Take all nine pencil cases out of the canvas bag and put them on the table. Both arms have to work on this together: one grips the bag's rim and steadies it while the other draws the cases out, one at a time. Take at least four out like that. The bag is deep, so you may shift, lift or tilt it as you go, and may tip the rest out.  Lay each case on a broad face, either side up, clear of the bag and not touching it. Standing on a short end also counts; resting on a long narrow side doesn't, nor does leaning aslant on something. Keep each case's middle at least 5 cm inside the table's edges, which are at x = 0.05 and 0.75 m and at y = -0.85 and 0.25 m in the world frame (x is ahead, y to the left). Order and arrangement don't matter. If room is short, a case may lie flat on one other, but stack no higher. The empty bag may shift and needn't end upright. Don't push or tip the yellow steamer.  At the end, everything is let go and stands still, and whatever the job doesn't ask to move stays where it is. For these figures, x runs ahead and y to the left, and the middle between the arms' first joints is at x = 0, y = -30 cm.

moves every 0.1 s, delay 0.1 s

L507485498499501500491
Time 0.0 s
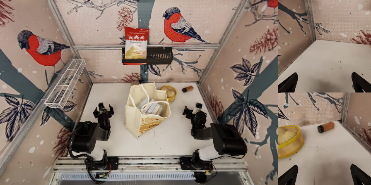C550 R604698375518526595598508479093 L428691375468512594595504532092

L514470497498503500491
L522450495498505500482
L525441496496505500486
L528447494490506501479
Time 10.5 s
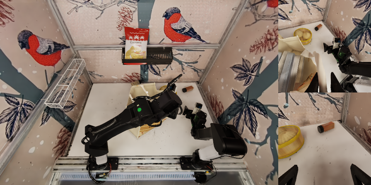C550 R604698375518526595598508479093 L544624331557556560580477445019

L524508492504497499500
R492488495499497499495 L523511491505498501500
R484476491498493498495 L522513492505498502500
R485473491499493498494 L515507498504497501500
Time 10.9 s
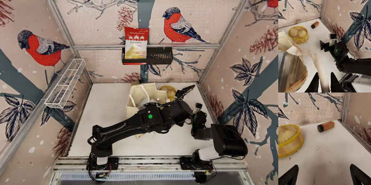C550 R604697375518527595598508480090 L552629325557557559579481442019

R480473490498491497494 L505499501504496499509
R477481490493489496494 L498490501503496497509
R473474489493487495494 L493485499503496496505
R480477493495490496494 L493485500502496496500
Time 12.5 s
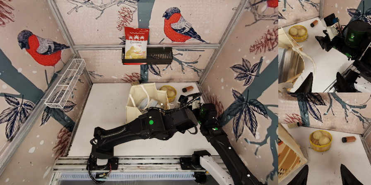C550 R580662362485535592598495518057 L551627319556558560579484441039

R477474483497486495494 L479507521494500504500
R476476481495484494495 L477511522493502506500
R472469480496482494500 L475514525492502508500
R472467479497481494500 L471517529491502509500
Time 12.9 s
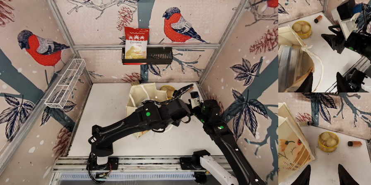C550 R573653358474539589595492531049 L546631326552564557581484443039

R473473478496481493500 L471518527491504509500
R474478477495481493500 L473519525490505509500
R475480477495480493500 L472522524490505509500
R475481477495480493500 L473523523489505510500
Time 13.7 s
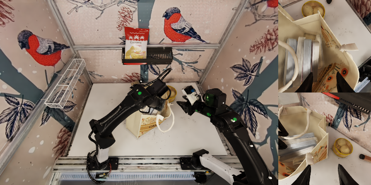C550 R557634348449548571575485564048 L527644347538583540582489444039

R478489474495478493500 L475531518490505511500
R476490471495476492500 L474532516490505511500
R481493475496480494500 L480525511492504509500
R481498474496479494495 L481527508492504509500
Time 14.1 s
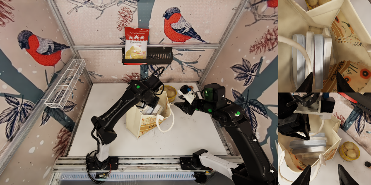C550 R551631344441554560562483576048 L521651353532589532581492442039

R481502472495477493495 L481528506493504509500
R478506470495473492500 L481526505493503508500
R478510470495471492500 L482523506495502507500
R481517471495473493500 L488513504497501504500
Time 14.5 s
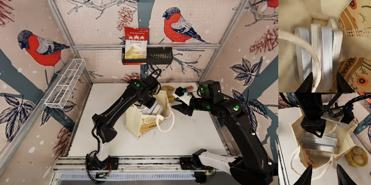C550 R545631338434562542541483589043 L515659356524594524580495440039

R484519473495475494500 L493509502498501503500
R488514478497480496500 L496503502
R491514482497484497500 L497502502
R492514485497487498500 L497502502
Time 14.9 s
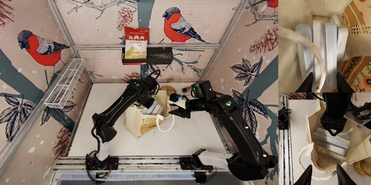C550 R540636333431568526522484596043 L513661356522595523579496439039

R493515486497488498500 L497502502
R493513488497490499500 L497502502
R494510489497491499500 L497502502
R494509490497492500500 L497502502
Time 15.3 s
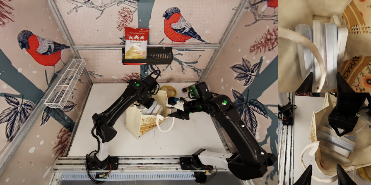C550 R539640331431570520513485598043 L513661357522595523579496439039

R494509490497492500500 L497502501
R494510490496492500500 L498502501
R494508491497493500500
R495505491497494500500
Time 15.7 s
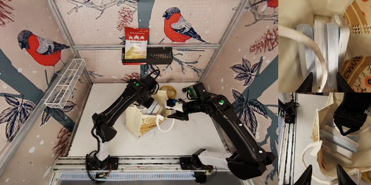C550 R539643330432571517509485598043 L512661357522595523579496439039

R496503492497495501500
R496501492498496501500
R497501492497496501500
R497501493497496501500
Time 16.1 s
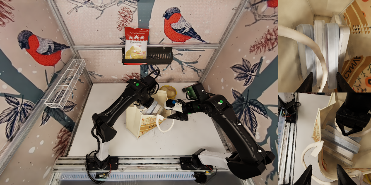C550 R538643330432571516508485599043 L512661357522595523579496439039

R497502493497496501500
R497501493497497501500
R497501493497497501500
R498501493497497501500
R498501493497497501500
R498501493497497501500
R498501493497497501500
R498501493497497501500
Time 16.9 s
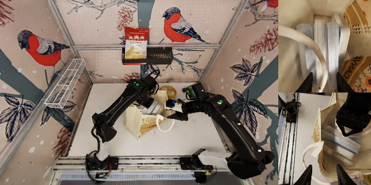C550 R538643330431571515507485599043 L512662357522595522579496439039

R498501494498497500500
R498501495
R499501497
R499500497
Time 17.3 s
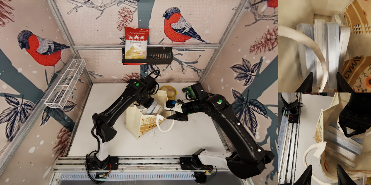C550 R538644329431571513505487599043 L512662357522595522579496439039

R499500498
hold
R499500498
hold
R499500498
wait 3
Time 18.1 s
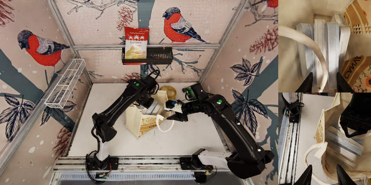C550 R537644328431571512504487599043 L512662357522595522579496439039

hold
R498509500
R495518501
R492522503500500501495 L501505499497499502500
R491516506503501502495 L502510498494499505500
R490511509505502504495 L502516498493499506500
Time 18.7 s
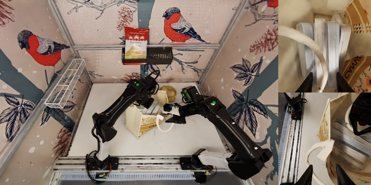C550 R536652327433573507502492600040 L512663357520596521579496439039

R489510510505502504500 L502517498494499505500
R493504509505503503495 L499516496495499504500
R497502508503503501500 L499516496496499503500
R500501507502504500495 L500513497497499502495
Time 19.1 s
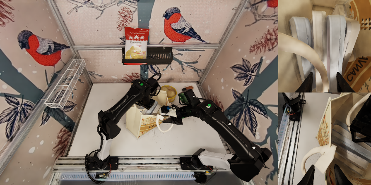C550 R533655328430571508500489599034 L512669357514598514580498439039

R501501506501504500500 L502507499499499500495
R501501506501504500500 L504500502501499498494
R502501505501504499500 L505498502502499498495
R502501505501503499500 L504497501
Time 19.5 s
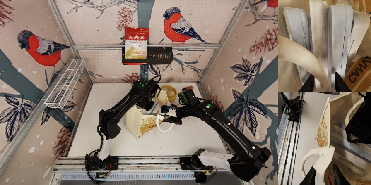C550 R533655328430570509501489599031 L511672356511599511580498439033

R502501504501503499500 L504497501
R502501504501503499500 L503497501
R502501504501503499500 L503497501
R502501504501503499495 L503497501501499498495
R502501504501503499495 L503497501501499498495
R502501504501503499494 L503497500501499499494
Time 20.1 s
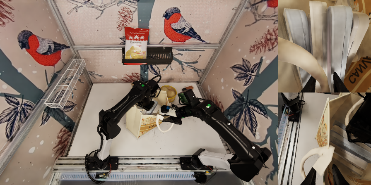C550 R533655329430570509501488599028 L512673356511599511580498439027

R502501503501503499494 L503497500501499499494
R502501502501502499494 L503497501501499499494
R502501500500501499494 L503497501501499499494
R502501499500501499494 L503497501501499499494
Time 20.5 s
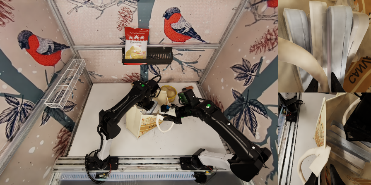C550 R533655330430570511503487599020 L512673356512599511580498439020

R502501498499501499494 L503496500501499498494
R502501497499500500494 L504496500501499498494
R502501496498500500495 L504496500501499498495
R502501495498500500495 L504496500501499498495
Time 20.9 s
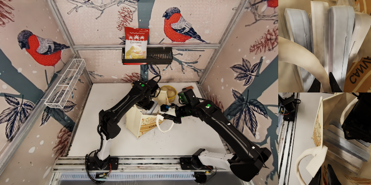C550 R533655331430570514504485599011 L511673357511599512580498440014

R502501494497499500495 L504496500501499498495
R502501493497499500495 L504496500501499498507
R502501495496501500495 L503496501
R503501498496503500495 L502496501501496498500
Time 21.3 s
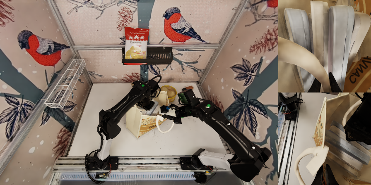C550 R532655330430570511500484599006 L512673356512599511578498437013

R503501501496504500500 L502496502501496498500
R503501501496505500500 L502496502501495498500
R502501501496505500500 L502496502501495498500
R502501501496505500507 L505488500502495495500
R503501501496505500500 L509480498504494492500
R503501501496505500500 L512470496505494488500
R503501502496505500500 L515459495507493484500
R503501501496505500500 L517447495508491479500
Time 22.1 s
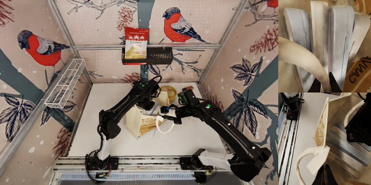C550 R532655329430570511499484599005 L512672356513599511577497437013

R503501501496505500500 L518436495510490475500
R503501501496505500500 L515429498512489473500
R503501501496505500500 L512425502513488472500
R503501501496505500500 L507438505511489477500
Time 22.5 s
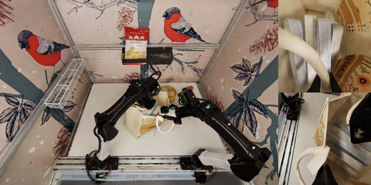C550 R532655329430570511499484599005 L517662353529595514577486438014

R502501501496504500500 L503439509511489477500
R502501501497504500500 L499440513511488477500
R502500501497503500500 L498445514510488478500
R502501501498503500500 L493439519512487477500
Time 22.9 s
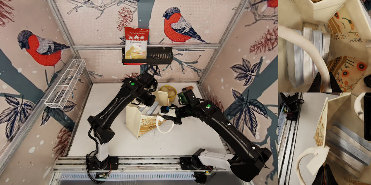C550 R532655329430570511500485599005 L518651352541589519576477439014

R502501500498503500500 L488435524514486475500
R502501501498503500500 L487441524513486478500
R502500501498503500500 L481441530515485479500
R502501501498503500500 L475445534514484481500
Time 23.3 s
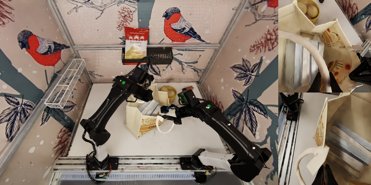C550 R532655329430570511501485599005 L517638354558578525572465440014

R502501501498503500500 L471447538515484482500
R502501500498503500500 L464449544517484485514
R502501500498503499500 L459454550519484489508
R503501500498502499500 L458461550520486492500
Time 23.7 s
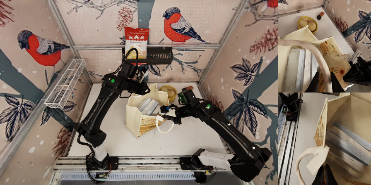C550 R532655329429570511501485599005 L513628359568566532569458441019

R504501499497502499500 L472476535515491497500
R504501499497502499500 L472488534515495502500
R504501499498502499500 L473494532516499506500
R504501499 L473493534518502506500
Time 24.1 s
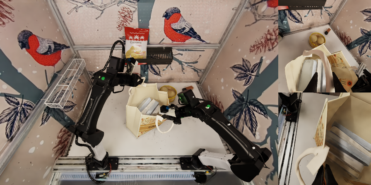C550 R532655330429570512502486599005 L500619373567555550574462444023

R504501499 L473493534520505508500
R504501499 L474494533522509509500
R504501499 L484493523519509507500
R504501499 L484496522517509508500
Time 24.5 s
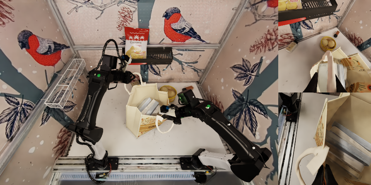C550 R532655329429570511502486599005 L489621383562554557576475440023

R504501500 L483498523517510510500
R503501500 L479503525515510510500
R503501500 L476506526513509510500
R503501501 L480505521511508508500
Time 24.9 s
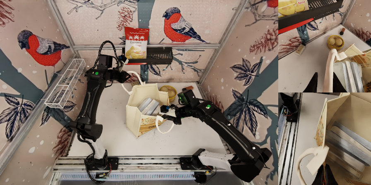C550 R532655329429570511503487599005 L482626391560556557574487434023

R503501501 L486502515510508507500
R503501501 L490492503508507504505
R503501501 L491483494507506502505
R503501501 L491476488507505500510
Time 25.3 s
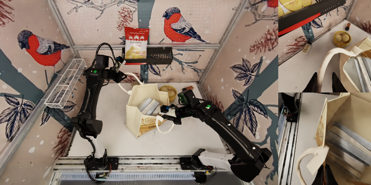C550 R532655329429570511503487599005 L475630396559558557572495431025

R503501501 L492474485506504500507
R502501501 L492475483506504499510
L492473482507503499506
L506485480505501504496
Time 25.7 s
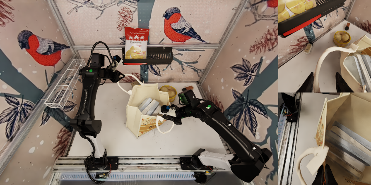C550 R532655329429570511503488599005 L472627394559557557571496430038

L520491475503498509494
L531499472501496513494
L535504473500494515494
L523507480500491514494
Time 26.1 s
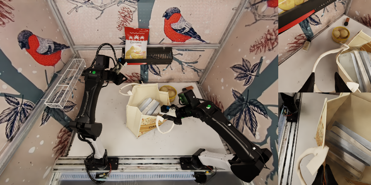C550 R533655329429570511503488599005 L479629387555563555570502429031

L517511484499488515494
L516513485499487516494
L517511484499487515494
L518516483499487515494
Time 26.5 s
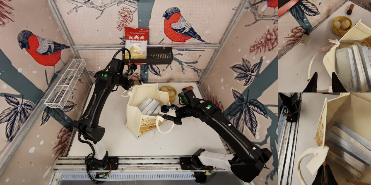C550 R533655329429570511503488599005 L489635381541573554572511432022

L515522486498486516494
L515528487497486516494
L514532488497486516494
L512535488497487516494
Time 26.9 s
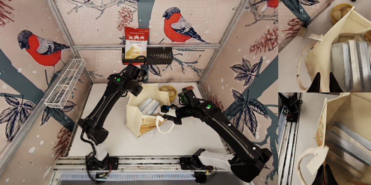C550 R533655329429570511503488599005 L497641375527580554574519435015

L510535488498487515495
L505523493500489511500
L503523492501489510500
L502523492501490510500
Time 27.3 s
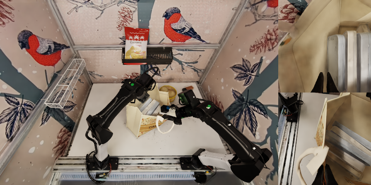C550 R533655329430570511503488599005 L503654369510586550574527439006

L504525491501491510500
L504517494501493507500
L501514496502493506500
L499511497502494505500
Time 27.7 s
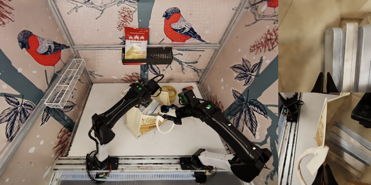C550 R533655329430570511503488599005 L505663366499587548575533442006

L500512496502495505500
L501511496502495505500
L501509497502496504500
L501507498502496503500
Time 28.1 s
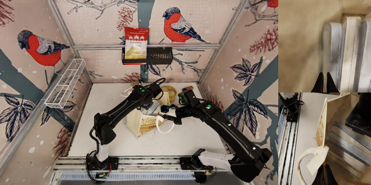C550 R533655329430570511503488599005 L506667364493588548575536444006

L500507498502496503500
L500507498502496503500
L501508498502497504500
L500505499502497504500
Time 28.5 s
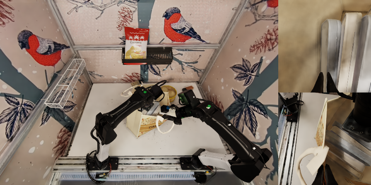C550 R533655329430570511503488599005 L506669363491588547575537445006

L500502500503498503500
L498500500503498502500
L498498500503498501500
L499497501503498501500
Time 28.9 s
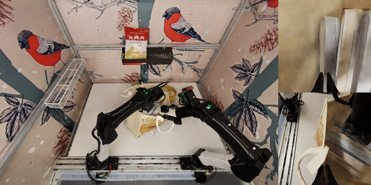C550 R533655329430570511503488599005 L506671363488588546575538445006

L499495501504498500500
L499494502504498500500
L499495502504498501500
L500494502504498500500
L500494502504498500500
L500494501504499500500
L500494501504499500500
L500494501504499500500
L500494501504499500500
L500494501504499500500
L500494501503499500500
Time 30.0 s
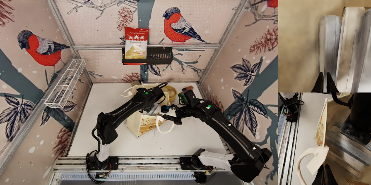C550 R533655329430570511503487599005 L506672363487588546574539446006

L500494502503499499500
L499495502
L500495501
L499495501
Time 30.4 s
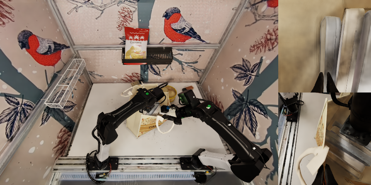C550 R533655329430570511503487599005 L506672363487587548574540447006

L499495500
L499495500
L499495500
L499495500
L499495500
L499495500
R500500500500500500504 L503501500501503499500
L508507499501507499500
L506511501501507499500
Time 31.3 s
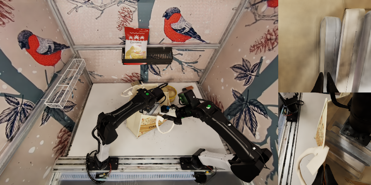C550 R533655329430570511503487599005 L506672363487587548575541447006

L504511503501506498500
L502509505502504497500
L500513506501503498500
L501513505
